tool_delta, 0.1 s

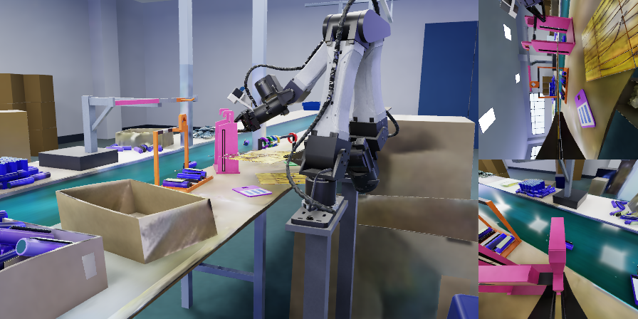R -28 140 1317, -88 45 -12, -13 0 99, 8. L 124 173 996, -83 14 54, 16 99 0, 2. Camera 258, 0 18 98, 100 0 0

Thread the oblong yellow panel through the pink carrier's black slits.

R493499501499499500492 L503479504492506498498
